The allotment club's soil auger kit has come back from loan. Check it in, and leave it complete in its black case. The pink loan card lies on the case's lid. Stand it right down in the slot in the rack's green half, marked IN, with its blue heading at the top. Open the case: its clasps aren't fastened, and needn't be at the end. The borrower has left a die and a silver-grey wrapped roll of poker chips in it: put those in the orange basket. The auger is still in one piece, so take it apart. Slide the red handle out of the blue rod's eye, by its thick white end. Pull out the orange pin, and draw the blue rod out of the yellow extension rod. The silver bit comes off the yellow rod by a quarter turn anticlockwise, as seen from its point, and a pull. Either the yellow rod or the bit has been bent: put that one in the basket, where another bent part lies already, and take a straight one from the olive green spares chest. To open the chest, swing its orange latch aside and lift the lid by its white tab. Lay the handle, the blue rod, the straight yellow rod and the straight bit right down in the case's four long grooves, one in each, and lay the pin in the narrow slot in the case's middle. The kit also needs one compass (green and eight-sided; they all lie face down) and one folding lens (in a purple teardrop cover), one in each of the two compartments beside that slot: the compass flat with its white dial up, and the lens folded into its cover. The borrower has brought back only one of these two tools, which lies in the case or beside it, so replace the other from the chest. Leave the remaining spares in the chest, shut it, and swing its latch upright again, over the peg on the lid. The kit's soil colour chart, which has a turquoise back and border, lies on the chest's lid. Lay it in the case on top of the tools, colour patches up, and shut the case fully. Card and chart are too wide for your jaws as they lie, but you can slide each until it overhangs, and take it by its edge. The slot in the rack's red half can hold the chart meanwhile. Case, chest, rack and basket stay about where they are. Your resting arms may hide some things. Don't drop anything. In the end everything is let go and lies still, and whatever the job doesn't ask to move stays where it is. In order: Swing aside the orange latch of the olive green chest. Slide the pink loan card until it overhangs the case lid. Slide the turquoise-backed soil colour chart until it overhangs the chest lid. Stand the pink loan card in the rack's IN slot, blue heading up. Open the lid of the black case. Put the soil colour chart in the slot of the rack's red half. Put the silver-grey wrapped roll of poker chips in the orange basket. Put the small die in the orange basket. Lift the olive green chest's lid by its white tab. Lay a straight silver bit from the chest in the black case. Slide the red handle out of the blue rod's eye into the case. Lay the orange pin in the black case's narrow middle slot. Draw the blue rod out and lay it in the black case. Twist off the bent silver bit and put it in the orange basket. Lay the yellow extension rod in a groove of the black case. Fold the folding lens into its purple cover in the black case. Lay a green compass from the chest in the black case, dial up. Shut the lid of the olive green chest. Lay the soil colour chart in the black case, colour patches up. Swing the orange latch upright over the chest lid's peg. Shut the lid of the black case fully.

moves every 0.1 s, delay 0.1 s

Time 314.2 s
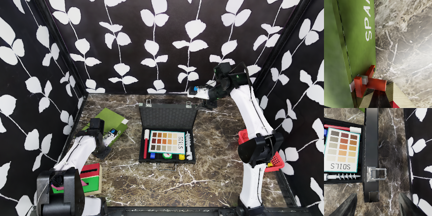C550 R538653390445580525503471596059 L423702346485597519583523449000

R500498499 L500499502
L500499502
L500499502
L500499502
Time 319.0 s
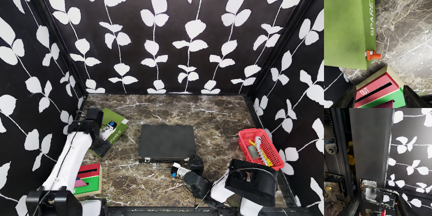C550 R537704345501525597496403525046 L427680343486597521583523449069

R502491498505503504500
R502491498504502503500
R501491498504502504500
R501491498504502504500
R502491498504502504500
R502491498504502503500
R502491498504502503500
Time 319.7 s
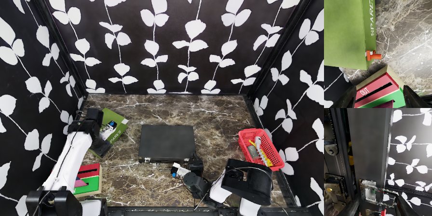C550 R537704345501524597497403524046 L427680343486597521583523449069

R502491498503502503500
R502492499503503503500
R502493500502503503500
R502493501502502503500
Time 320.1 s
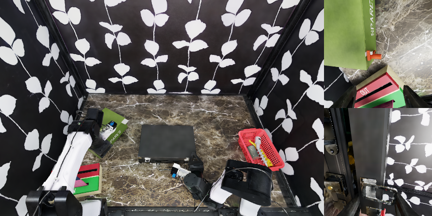C550 R537703344501523597498403523046 L427680343486597521583523449069

R501494501502502503500
R501495501
R501497501
R501498501
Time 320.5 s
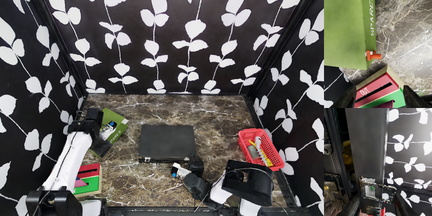C550 R538702344502521598499402522046 L427680343486597521583523449069

R501498501
hold
hold
hold
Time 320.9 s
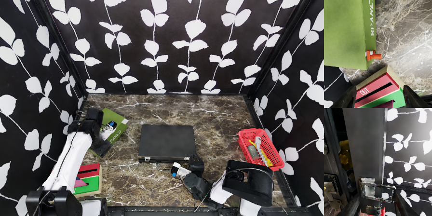C550 R538702344502521598500402521046 L427680343486597521583523449069

hold
R499501496
R499501491
R503502487500501499500
R505504484499502498500
R506507484498502496500
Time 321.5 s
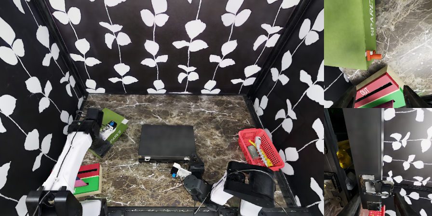C550 R538700342503519598503402519046 L427680343486597521583523449069

R506508484497501495500
R506505478497500494500
R506501472497500492500
R513491466497500488513
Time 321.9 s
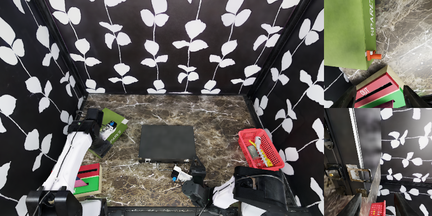C550 R537698335503518598507402518046 L427680343486597521583523449069

R521483464497501483513
R521481467497502485518
R517479468497501487511
R512481474497500489506
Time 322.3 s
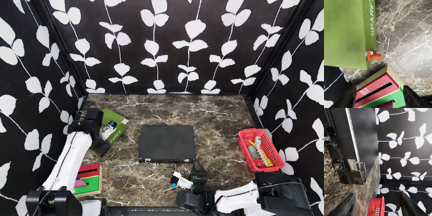C550 R536694329502519598508402519066 L427680343486597521583523449069

R509483480498499491500
R509488487498500491500
R511497494499500490500
R513502498499501489500
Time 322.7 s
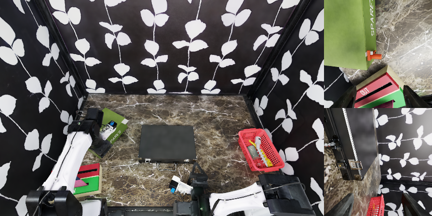C550 R534689323500521598511403520069 L427680343486597521583523449069

R510504499499500489500
R509504499499500489500
R507504499499500489500
R507504499499500489500
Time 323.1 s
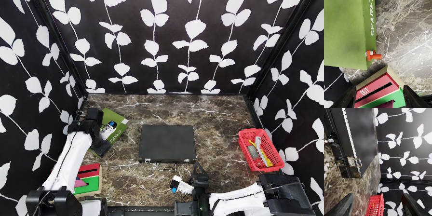C550 R535688323501521598511403520069 L427680343486597521583523449069

R507504499499499489500
R506503499499499490500
R505502499499499492500
R504502499499499493500
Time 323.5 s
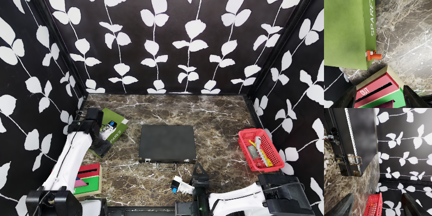C550 R536689323502521598506402521069 L427680343486597521583523449069

R503502499499500495500
R502502500499500497500
hold
hold
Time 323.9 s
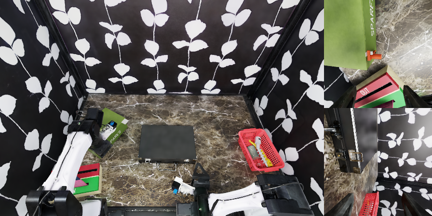C550 R537689323503521598500402521069 L427680343486597521583523449069

hold
hold
hold
hold
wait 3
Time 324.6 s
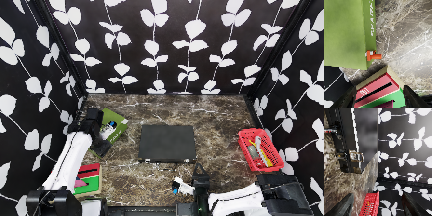C550 R537689323503521598501402521069 L427680343486597521583523449069

hold
hold
hold
hold
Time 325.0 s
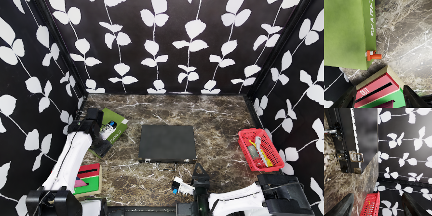C550 R537689323502522598501402522069 L427680343486597521583523449069

done
